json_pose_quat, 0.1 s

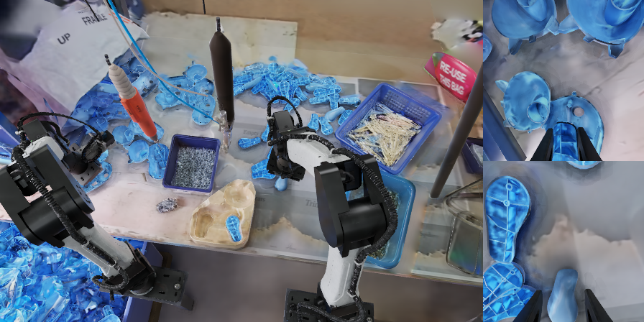R 359 -92 29, 22 -3 -98, -15 -99 -1, 41. L 275 454 55, 39 0 -92, -53 -82 -22, 24. Camera -78 -44 851, 48 9 -87, 16 -99 -2
{"right": {"position": [0.359, -0.092, 0.029], "rotation": [0.006, 0.991, -0.077, 0.111], "gripper": 0.041}, "left": {"position": [0.275, 0.454, 0.055], "rotation": [0.059, -0.934, 0.297, -0.189], "gripper": 0.024}}

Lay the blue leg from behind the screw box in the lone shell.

{"right": {"position": [0.349, -0.093, 0.010], "rotation": [0.012, 0.993, -0.072, 0.094], "gripper": 0.042}, "left": {"position": [0.272, 0.450, 0.030], "rotation": [0.042, -0.935, 0.299, -0.186], "gripper": 0.014}}
